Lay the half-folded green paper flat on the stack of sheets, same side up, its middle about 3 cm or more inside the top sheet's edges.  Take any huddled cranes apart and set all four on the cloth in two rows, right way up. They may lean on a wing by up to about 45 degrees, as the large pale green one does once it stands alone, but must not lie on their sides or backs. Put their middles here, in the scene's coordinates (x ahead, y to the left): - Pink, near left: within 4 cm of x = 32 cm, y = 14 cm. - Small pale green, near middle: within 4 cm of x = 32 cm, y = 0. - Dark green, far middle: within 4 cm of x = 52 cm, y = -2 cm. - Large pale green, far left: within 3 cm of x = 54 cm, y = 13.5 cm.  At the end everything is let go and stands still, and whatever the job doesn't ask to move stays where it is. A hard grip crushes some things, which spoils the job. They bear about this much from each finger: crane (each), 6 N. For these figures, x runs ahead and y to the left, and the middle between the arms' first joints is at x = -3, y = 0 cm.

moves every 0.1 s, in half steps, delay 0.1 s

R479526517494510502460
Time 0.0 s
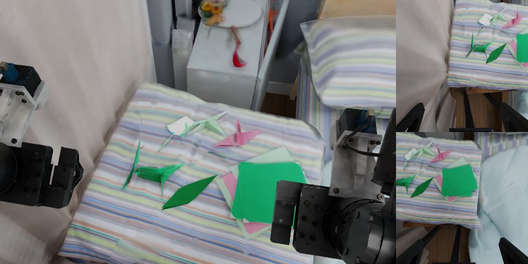C556 R539603289506588547599502484094 L449604304509588547598500482094

R459550533490518506460
R437580553483530511479
R433592565481542512500
R434598572481552512500
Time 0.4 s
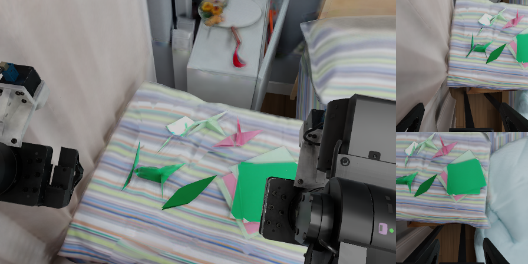C556 R530612294504592540598504480055 L449604304509588547598500482094

R434598572483556511500
R436596571485558510500
R434596572485558510500
R431598570484558509500
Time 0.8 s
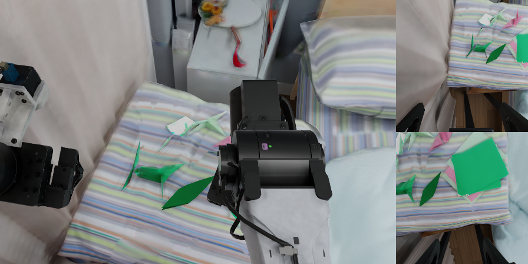C556 R517629305505596526592506461055 L449604304509588547598500482094

R427596572482556509500
R426588574485556510500
R424582575487554510500
R427588566485554512500
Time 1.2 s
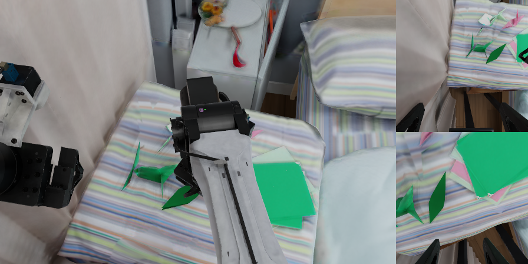C556 R505647316506599512580503440055 L449604304509588547598500482094

R428594557482552514500
R447590534483546511500
R464582518483540511500
R481546501488526507500
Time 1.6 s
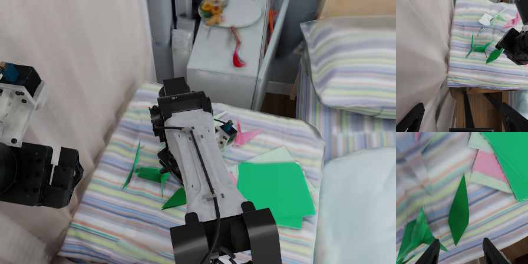C556 R496663326502600504564502423055 L449604304509588547598500482094

R487518501493516505500
R494500500498510501500
R496496500498506501500
R497498497
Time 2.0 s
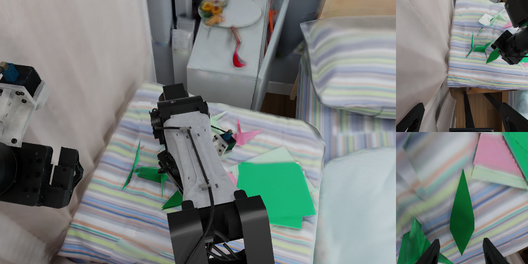C556 R494668326500600501558501418055 L449604304509588547598500482094

R498498494
R498498494
R499502492
R499504492
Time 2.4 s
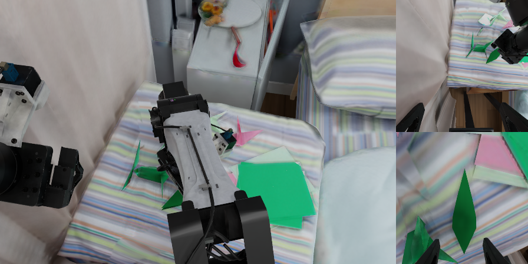C556 R494667327499600502557502418055 L449604304509588547598500482094

R499506492
R498504494
hold
hold
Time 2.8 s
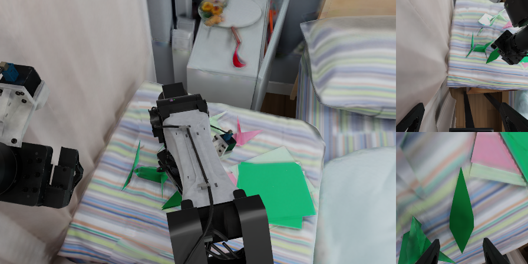C556 R494667326500600500556500417055 L449604304509588547598500482094

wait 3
R500512500
R499522498
R499534498
R499542496
R499544498
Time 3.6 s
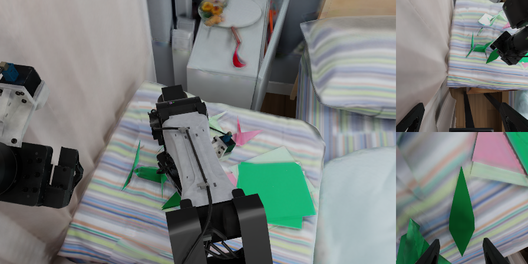C556 R493669326500600500557500418055 L449604304509588547598500482094

R498542501
R500536500
R500530500
R500522500
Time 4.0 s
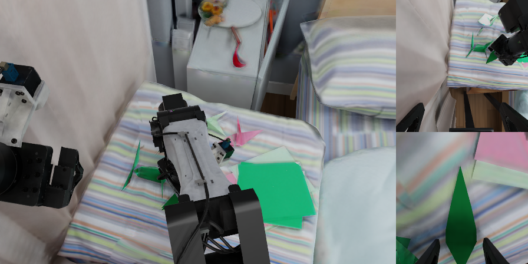C556 R493675325500600499557500418055 L449604304509588547598500482094

R500516500
R499512498
R500510496
R500510496
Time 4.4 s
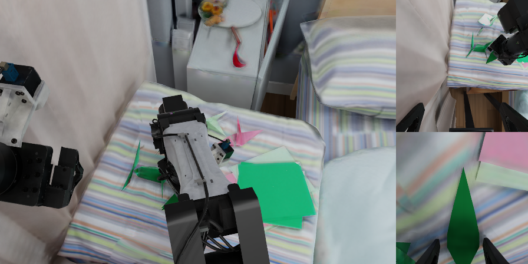C556 R493676326499600500557501418055 L449604304509588547598500482094

R500508496
R500508496
R500508496
R500508496499500498482
R500508496499500498482
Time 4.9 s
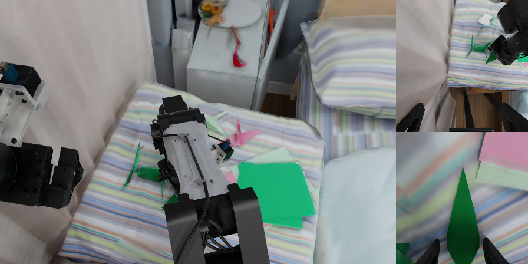C556 R493676326499600501557501418050 L449604304509588547598500482094

R502508495497500499490
R502508495
R502508495
R502508495
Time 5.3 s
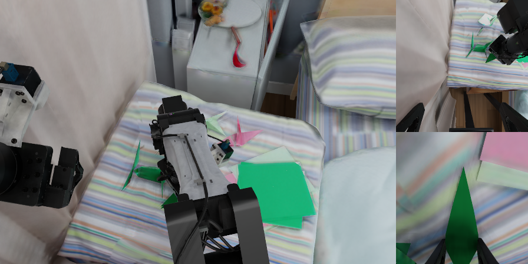C556 R493676326499600501557501418039 L449604304509588547598500482094

R502508495
R502508495
R502498495
R502490495
R502476495
R502464495
R502464495
R501466502
R498470507
R497472510
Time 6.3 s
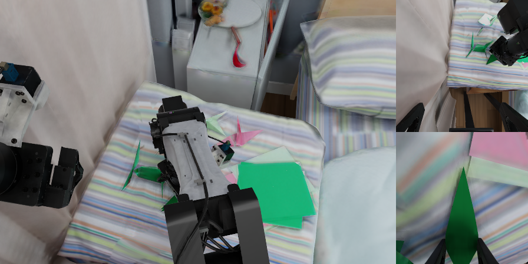C556 R494675324500600497557498418039 L449604304509588547598500482094

R498472512507500502500
R498472512507500502500
R498474512507500502500
R497476510507500502500
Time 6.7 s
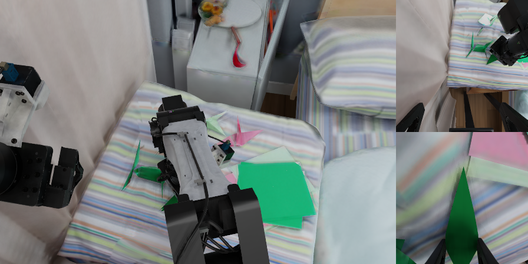C556 R493674324500600497557498418039 L449604304509588547598500482094

R498480507
R500484504
R500484504
R501488502
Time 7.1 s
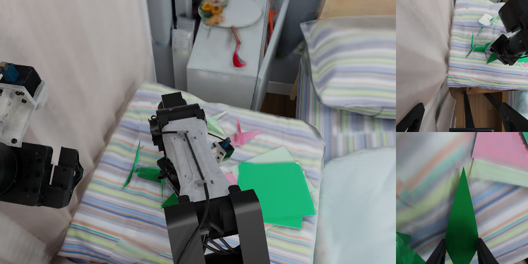C556 R493673325500600499557499418039 L449604304509588547598500482094

R501494502
hold
hold
R500504500
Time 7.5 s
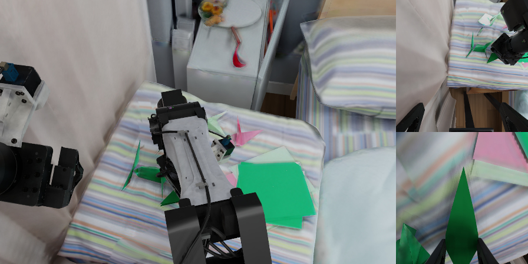C556 R493671326499600500557501418039 L449604304509588547598500482094

R500504500
R500504500
R500504500
R500504500
R500504500
R500504500
R500504500
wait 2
R534502499497490499500 L521526526501508502460
R569498501499480498500 L542552552504518505460
R614494500499468498500 L566582584506528509460
R652490498497458499500 L573592609510530509472
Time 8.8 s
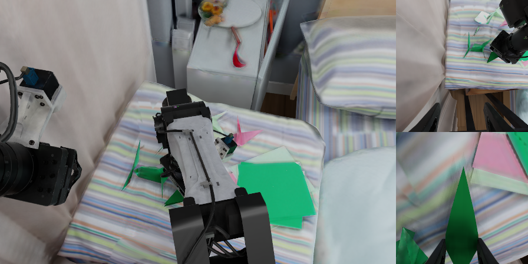C556 R497671326499600500560500420039 L454609307511589545597501475050

R665482497500450500500 L577592624514532509482
R662478496502442499500 L580588630519532510500
R638480495502440499500 L580584630522534511500
R619484496502440499500 L581584629522536511500
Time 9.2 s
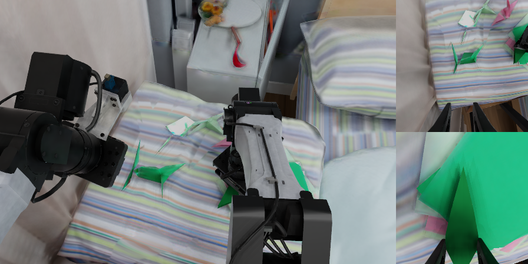C556 R525671326499600499572500430039 L467627322515590542591504458028

R589492501502446499500 L581588627521536509500
R565506502500452500500 L583590626519536510500
R538524498498462501500 L581588623519536510500
R520538496496470500500 L584582624523538508500
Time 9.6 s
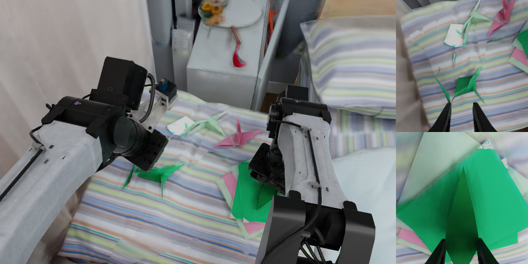C556 R539668326500600502585501447039 L479645338518589541581510442028

R509538496496480500500 L568564611524534506500
R504534494494486500500 L555554594521530505500
R503530492494492500515 L534524564518520502500
R503528492494494502515 L523500542514514499500
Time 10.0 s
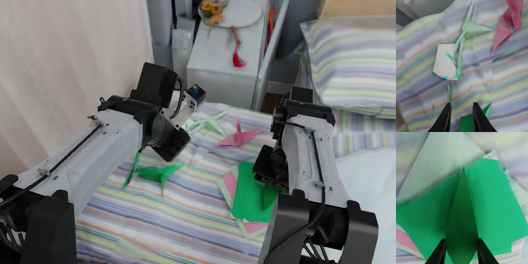C556 R541670327500600503589501455042 L488660352520588542571517431028

R503526492494496502509 L517488526511508496500
R503526492494496502500 L516486519509506496500
R503524490494498502500 L515488516507506495500
R502516493 L514490514505504496500
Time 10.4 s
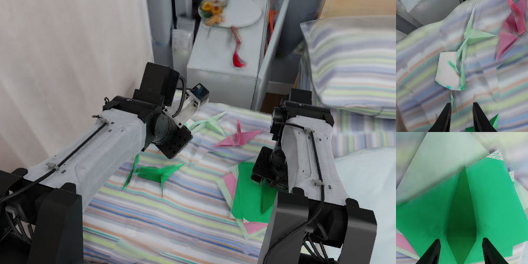C556 R541672327500600501590501457053 L489660355521587545569519430028

R501494497 L511492511503504497500
R503476501 L509498507
R503454501 L504504500
R501434504 L501510497
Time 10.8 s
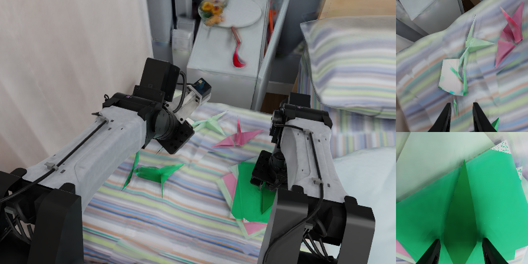C556 R540673326499600499590500457053 L490658356523585547568520429028

R502416506 L499506498
R500406500 L499504498
R498426494
R498448490
